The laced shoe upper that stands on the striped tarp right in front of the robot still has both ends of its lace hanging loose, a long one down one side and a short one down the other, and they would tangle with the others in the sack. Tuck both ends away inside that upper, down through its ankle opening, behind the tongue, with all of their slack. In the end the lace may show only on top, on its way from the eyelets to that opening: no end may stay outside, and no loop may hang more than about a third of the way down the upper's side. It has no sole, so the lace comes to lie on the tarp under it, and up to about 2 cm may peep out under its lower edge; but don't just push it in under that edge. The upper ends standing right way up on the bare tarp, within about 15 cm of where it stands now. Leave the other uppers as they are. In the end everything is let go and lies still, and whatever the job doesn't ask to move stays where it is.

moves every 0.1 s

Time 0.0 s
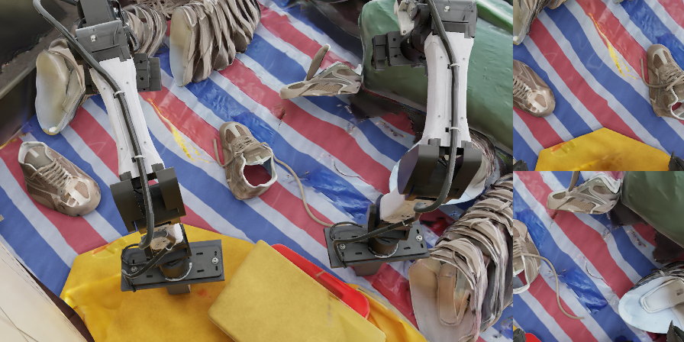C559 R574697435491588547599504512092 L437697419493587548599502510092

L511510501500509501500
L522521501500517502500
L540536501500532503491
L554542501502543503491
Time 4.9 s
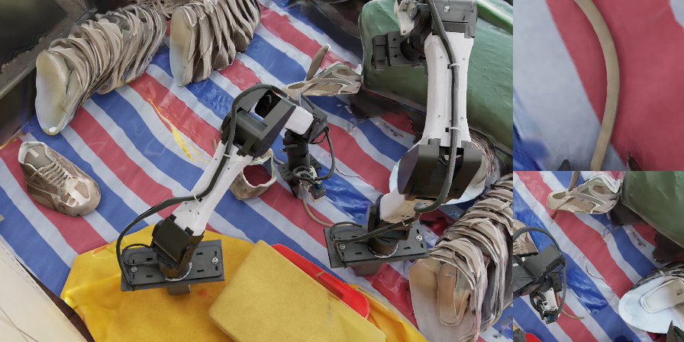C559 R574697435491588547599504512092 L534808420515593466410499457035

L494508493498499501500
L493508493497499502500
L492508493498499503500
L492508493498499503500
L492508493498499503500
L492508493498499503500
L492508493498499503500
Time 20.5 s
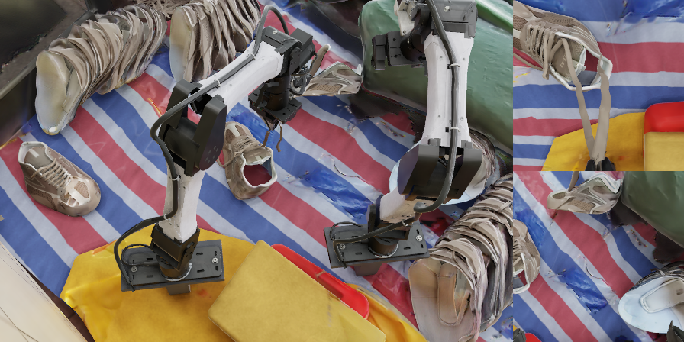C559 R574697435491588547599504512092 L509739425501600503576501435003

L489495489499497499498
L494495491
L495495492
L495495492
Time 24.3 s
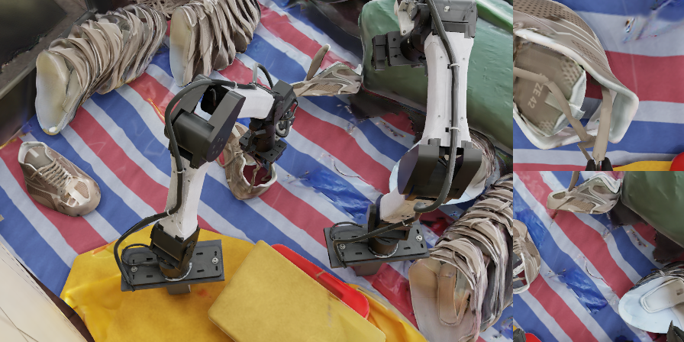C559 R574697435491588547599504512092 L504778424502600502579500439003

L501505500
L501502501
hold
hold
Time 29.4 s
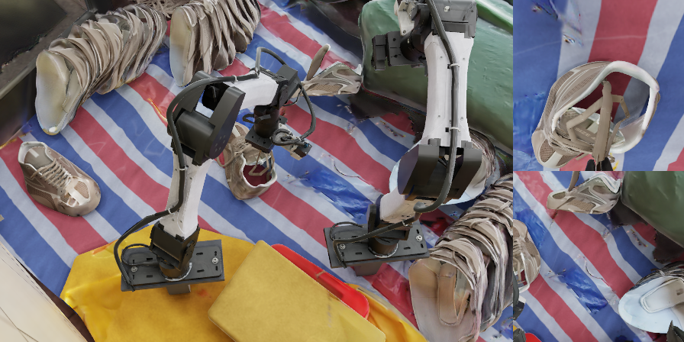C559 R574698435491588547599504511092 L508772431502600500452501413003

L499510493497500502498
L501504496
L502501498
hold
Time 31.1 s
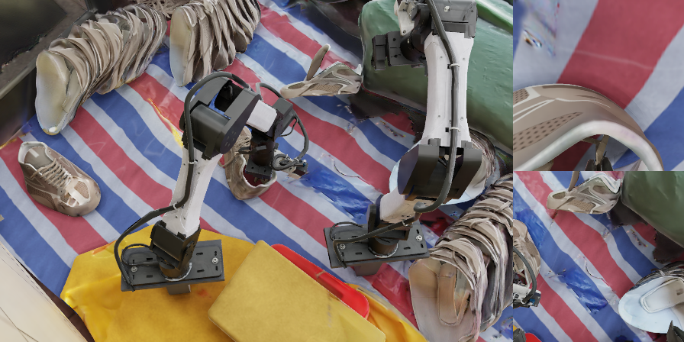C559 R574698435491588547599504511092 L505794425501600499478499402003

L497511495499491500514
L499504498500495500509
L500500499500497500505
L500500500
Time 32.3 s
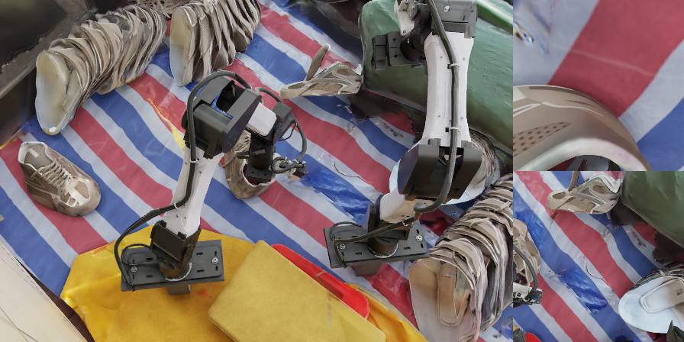C559 R574698435491588547599504511092 L504796424500600499485499401011

L503476504
L503457507502487498500
L508438516507474495500
L502439531512460492500
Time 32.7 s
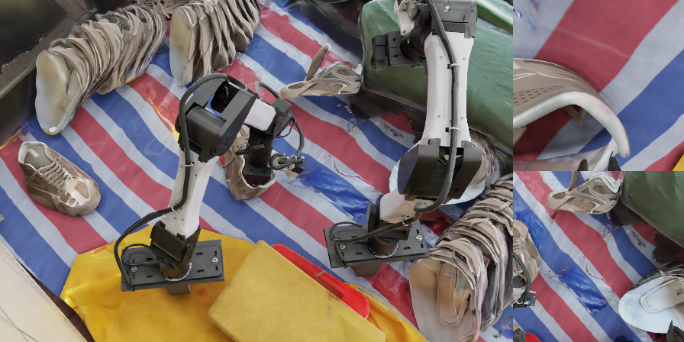C559 R574698435491588547599504511092 L502787421498600496498496400011

L491451540513451491500
L473470543510444492500
L463480545509440493500
L462485547509439493500
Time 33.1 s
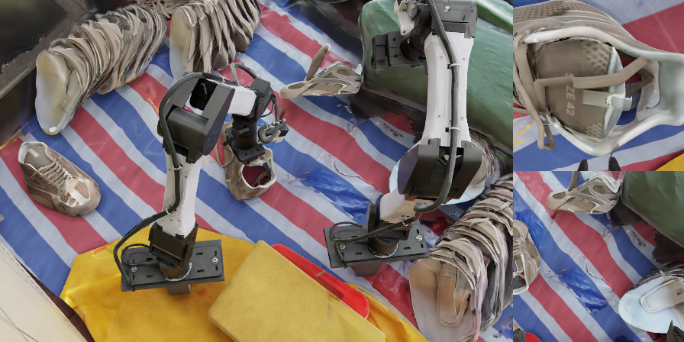C559 R574698435491588547599504511092 L492781431502600504551502414011

L463487550510439493500
L464494554511441492508
L464503557512442492508
L466519556510444492509
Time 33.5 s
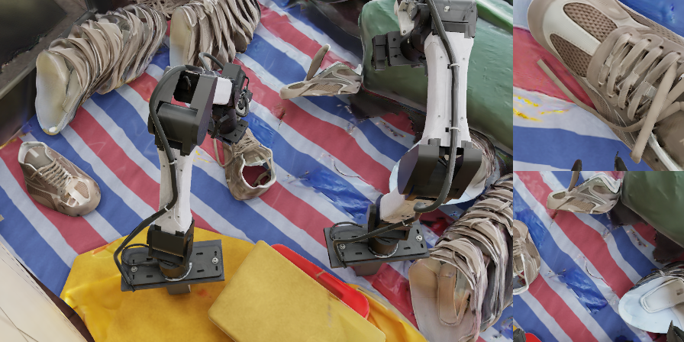C559 R574698435491588547599504511092 L480783446504598517591504458020

L468528556510445492505
L473526551509452493505
L476520543508459494500
L484506531507473497500
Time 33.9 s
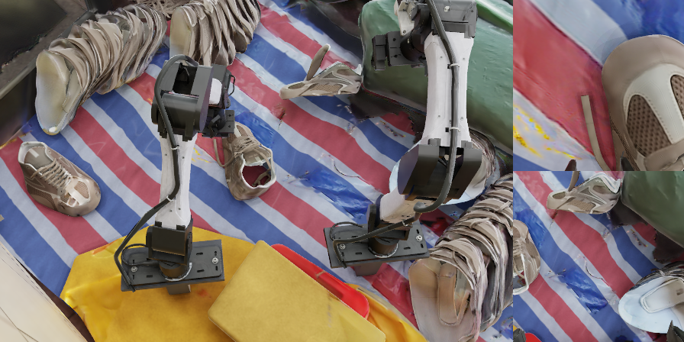C559 R574698435491588547599504511092 L473794457500597524600499503026

L490497522505484499500
L493492517504491500500
L494491516504495500500
L494493513503497501500
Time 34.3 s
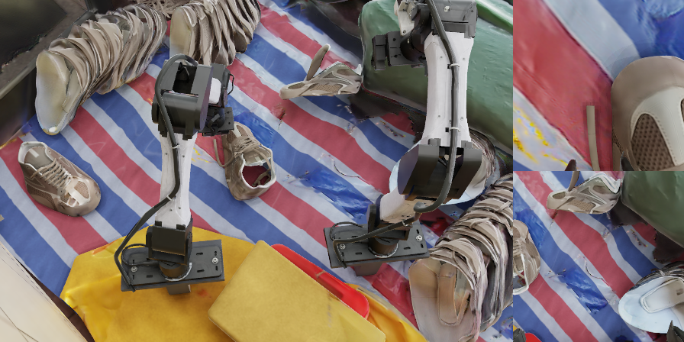C559 R574698435491588547599504511092 L472794459499597526599498512026

L494493513503497501500
L495495510502498501500
L496498505
L497500501
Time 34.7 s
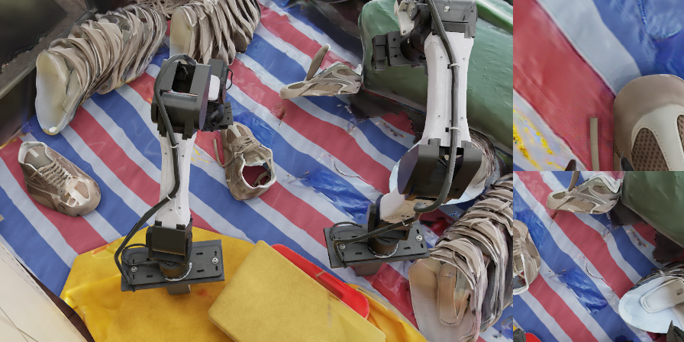C559 R574698435491588547599504511092 L471793462498596528599498514026

hold
hold
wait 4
L500508501
L501516502
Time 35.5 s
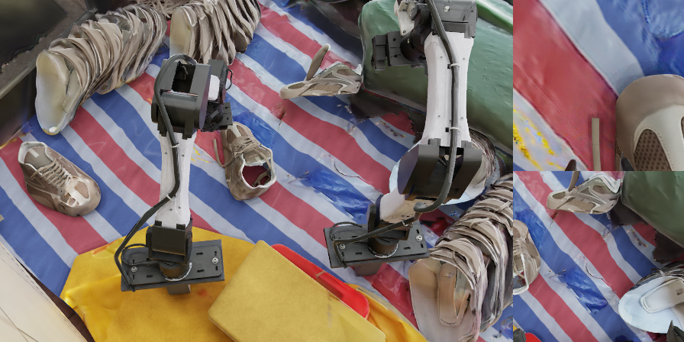C559 R574698435491588547599504511092 L471794462498596527599499514026

L500527498498500500500
L499533495496500500500
L499530492495500501500
L499525490495500501500
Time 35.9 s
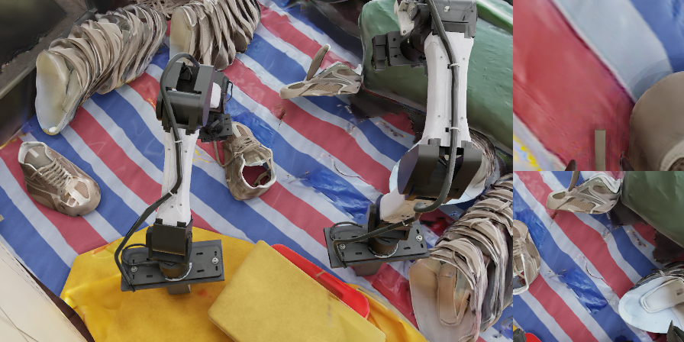C559 R574698435491588547599504511092 L470805459496598521599501514026

L499518492497500500500
L500515494498500500500
L500509496
L500506497
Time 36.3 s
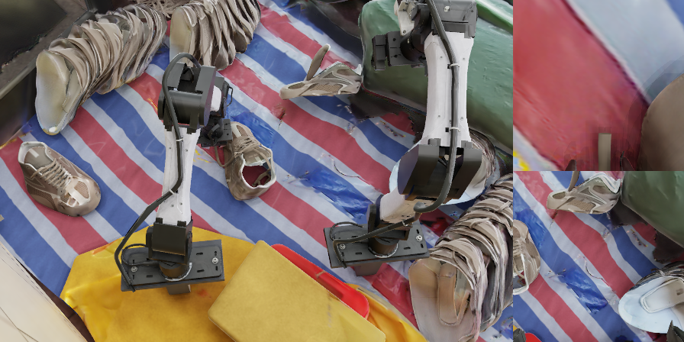C559 R574698435491588547599504511092 L470808457496598519599501514026

L500506497
L500506497
L500506497
L500506497
L500506496
L500506495
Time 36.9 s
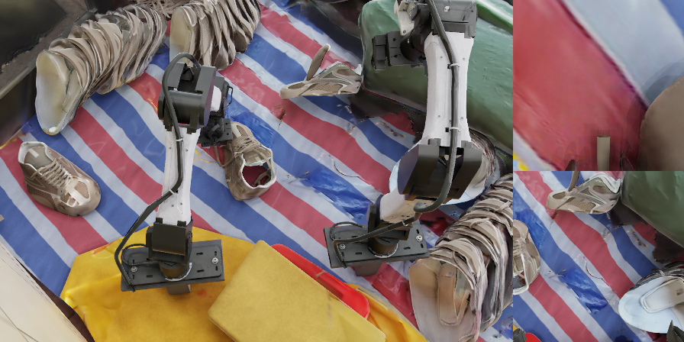C559 R574698435491588547599504511092 L470808458496598520599501514026

L500506495
L500506495
L500506495
L500506495
L500506495
L500506495498500500474
L500506495498500500474
L500506493497500500492
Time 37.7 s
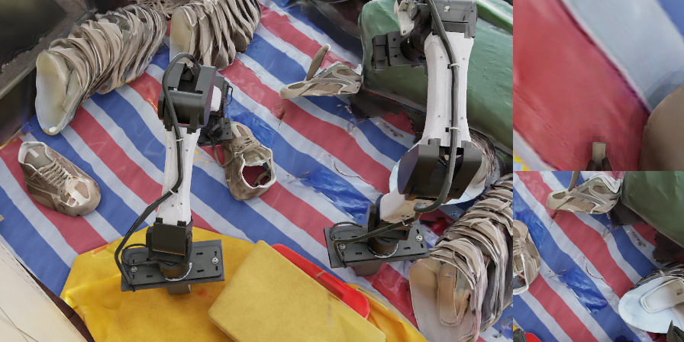C559 R574698435491588547599504511092 L470808459495598521599502514002

L501506493
L501505493
L501505493
L501506493
L501505493
L501505493
L501506493
L501506493
L501505493
L501505493
L501506493
L501506493
L501506493
L501505493
L501505493
L501506493
L502497498500501499498
L503488502502501499498
L504472510506501498498
L505456518510501498498
L507441524514501497498
L508428530518501496498
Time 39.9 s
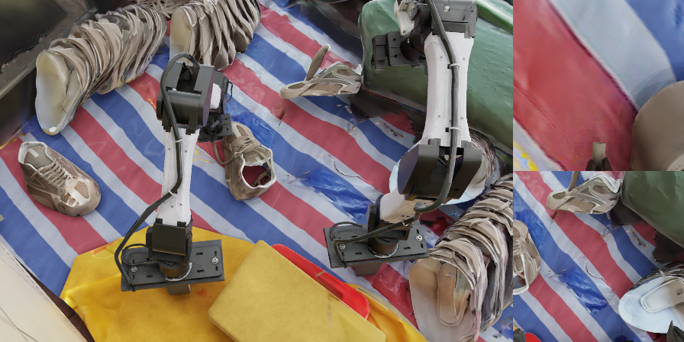C559 R574698435491588547599504511092 L470802462496597526599500514002

L513421513514494496498
L518422493508487495498
L524423470503479494498
L530424460502475494498
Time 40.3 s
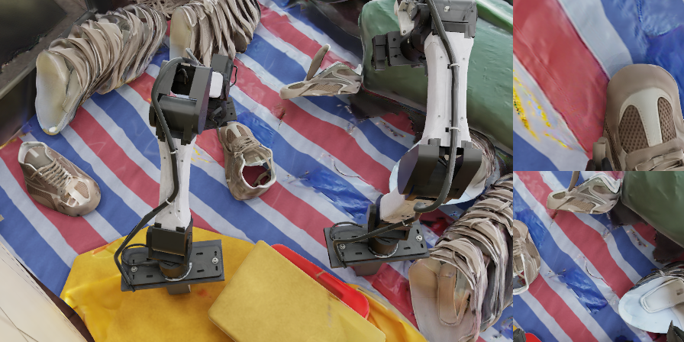C559 R574698435491588547599504511092 L475783456496596527596497527002

L531426454501471494498
L530430454501468494498
L527442460501466494498
L526454465501465494498
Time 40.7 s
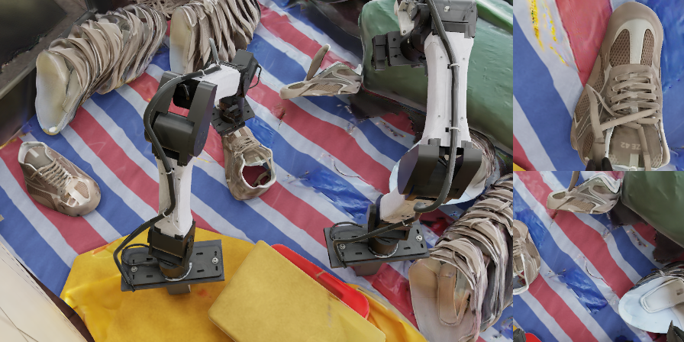C559 R574698435491588547599504511092 L484767439492598516585499553002

L524464474501464494498
L525466481502463493498
L527467486503463492498
L530470485502463491498
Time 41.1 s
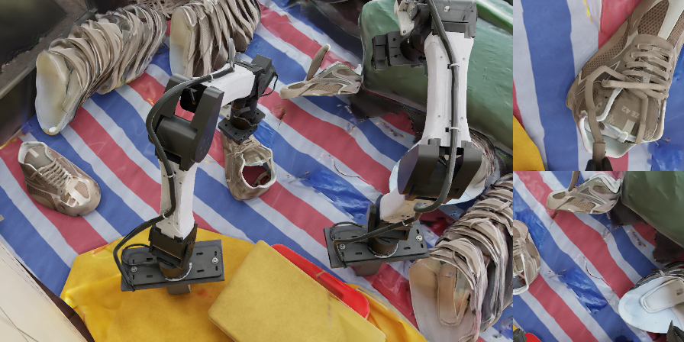C559 R574698435491588547599504511092 L491763429488599506562503578002

L532473482501463490498
L533476481500464490498
L529478484500468491498
L526479487500473491498
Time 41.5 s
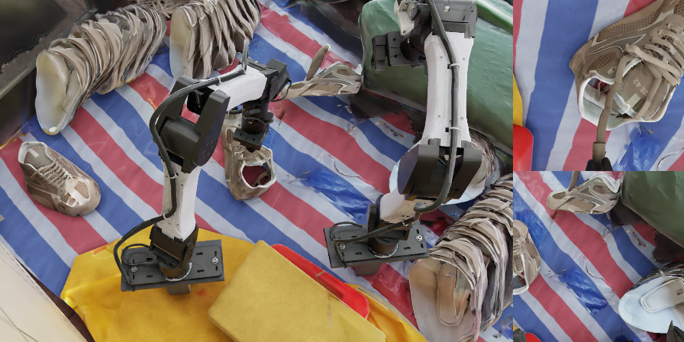C559 R574698435491588547599504511092 L499762422492600498533505594002

L519480493502482493498
L513481497503489494498
L509481500504495496498
L508481501504498496498
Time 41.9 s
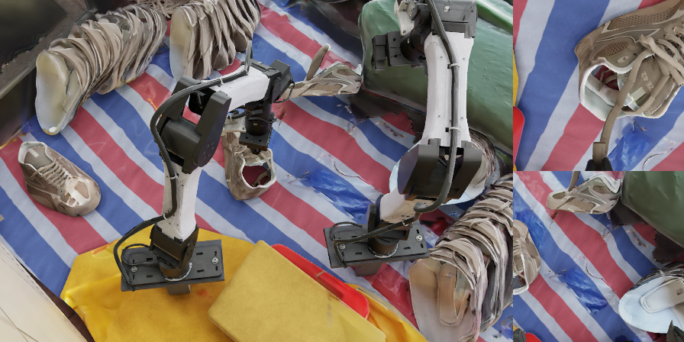C559 R574698435491588547599504511092 L501761421494600496521505598002

L507481501504499496498
L508481501504500496498
L507483501504501496498
L505486502504501497498
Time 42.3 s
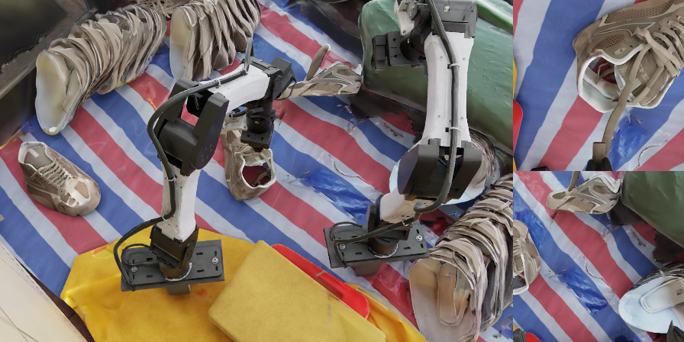C559 R574698435491588547599504511092 L503758421497600498521502598002

L502492501
L500498500
hold
hold
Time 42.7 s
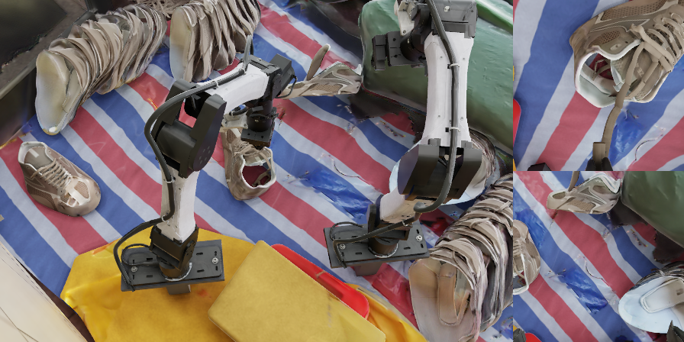C559 R574698435491588547599504511092 L503757421497600499521501598002

hold
L500510499
L500520499
L499537496
L496554490496500503498
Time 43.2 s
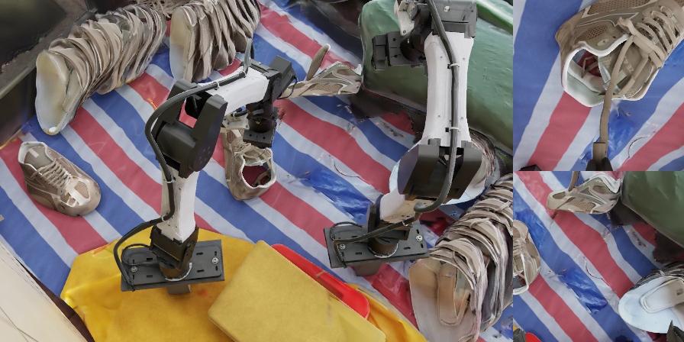C559 R574698435491588547599504511092 L505760424501600504521495598002

L493563486494500504498
L491568485493500505498
L490564485493499505498
L490559486493499505498
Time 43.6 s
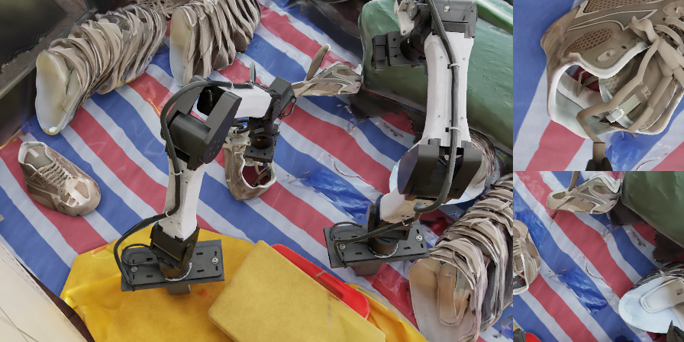C559 R574698435491588547599504511092 L506777424501600504521496598002

L489557486493499504498
L488556486494500504498
L487550485494500504498
L487544484493499505498
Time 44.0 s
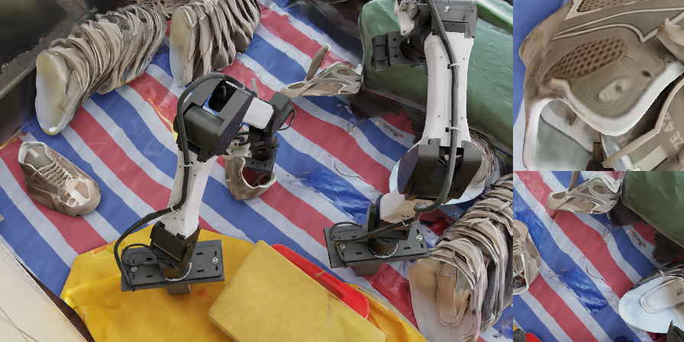C559 R574698435491588547599504511092 L506790424501600504521496598003

L487532485494499505514
L487523486495499504509
L488518488496500504505
L488517487495500504500
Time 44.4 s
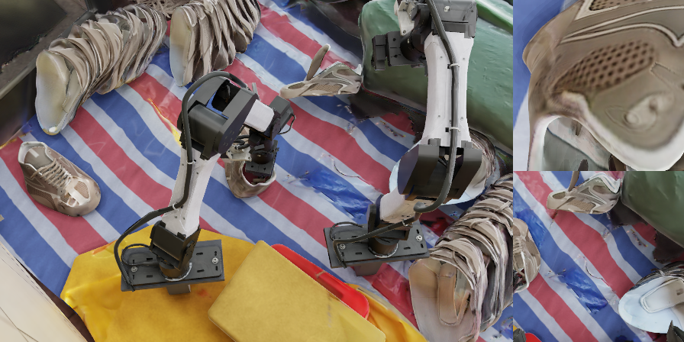C559 R574698435491588547599504511092 L506792423500600503521497598011

L487517487495499504500
L487517487495499504500
L489514489496499503500
L493508494
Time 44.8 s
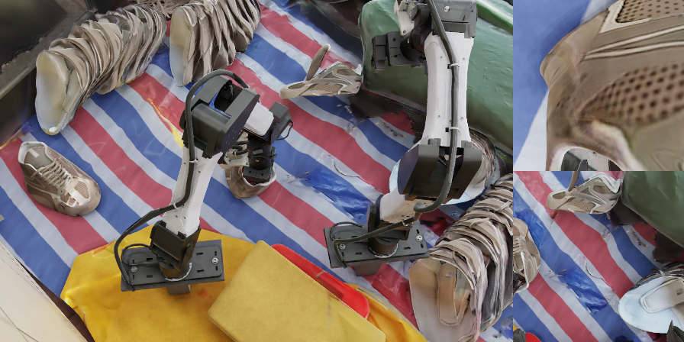C559 R574698435491588547599504511092 L504796420498600499521502598011

L497503499
L497502498
L497502498
L498502499
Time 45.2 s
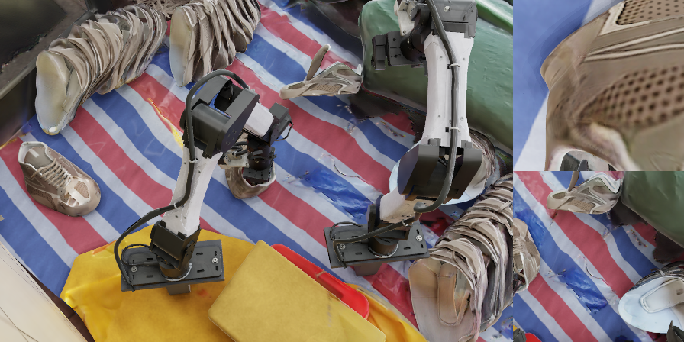C559 R574698435491588547599504511092 L503796420497600499521502598011

L498501499
hold
hold
L502489502
L504479505
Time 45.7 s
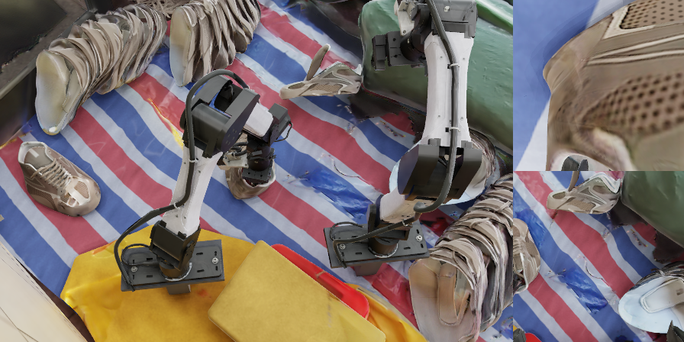C559 R574698435491588547599504511092 L502796419496600497521504598011

L505458508
L511437516505500497500
L513421519509504496540
L513415517511507496540
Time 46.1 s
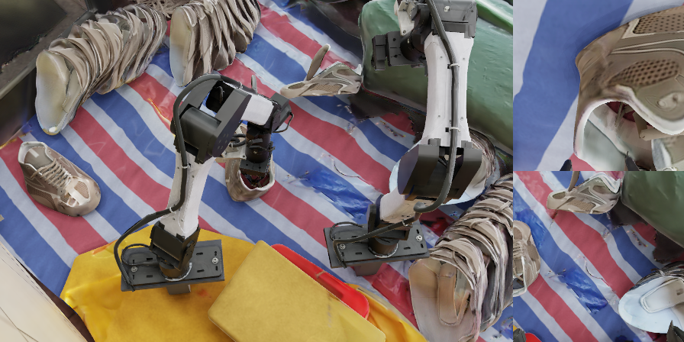C559 R574698435491588547599504511092 L500782416492599491521510597041

L509426511511509498540
L507438508510511499540
L509458508509509498530
L510472510508507497510
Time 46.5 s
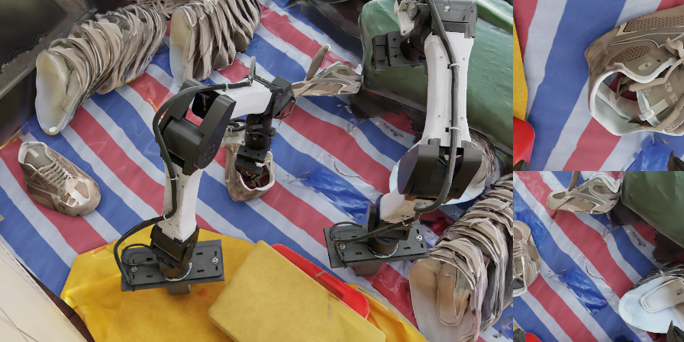C559 R574698435491588547599504511092 L500768416490599495527508596090

L509480511507505497500
L509481510506504497500
L510481510506504497500
L510481511507503497500
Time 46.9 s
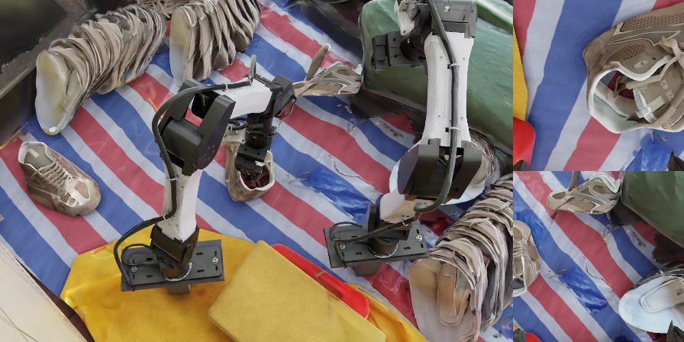C559 R574698435491588547599504511092 L500767416490599496528506596091

L509484509506503497500
L505489505504502498500
L502495503
hold
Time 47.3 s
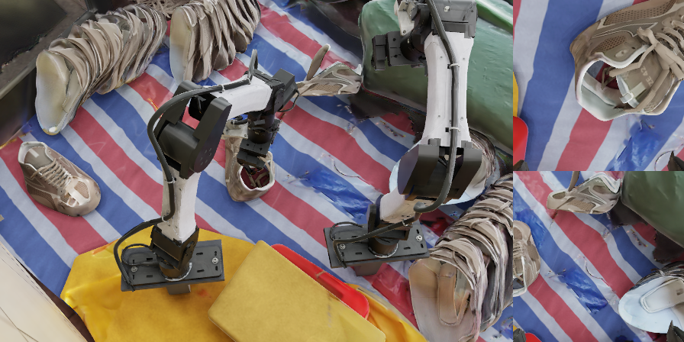C559 R574698435491588547599504511092 L502763418493600501531501595091

hold
hold
hold
hold
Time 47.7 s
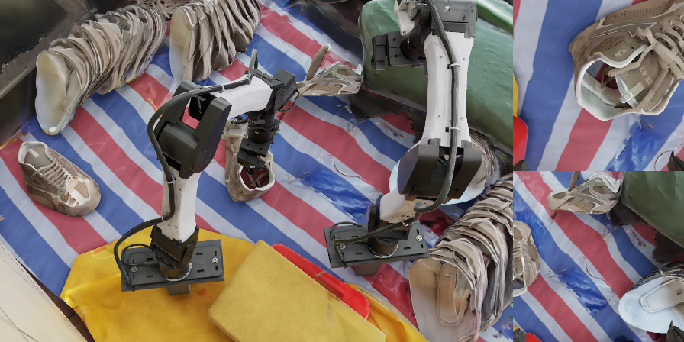C559 R574698435491588547599504511092 L502763418493600501531501595091

hold
hold
hold
hold
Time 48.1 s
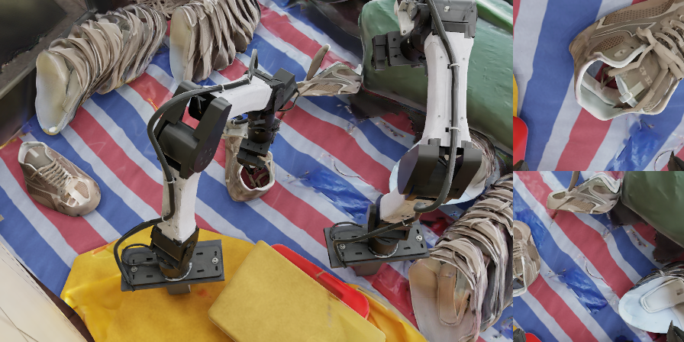C559 R574698435491588547599504511092 L502763418493600501531501595091

hold
hold
hold
hold
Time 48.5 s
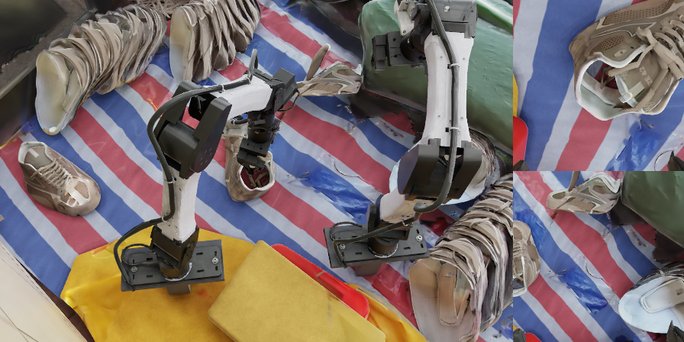C559 R574698435491588547599504511092 L502763418493600501531501595091

done
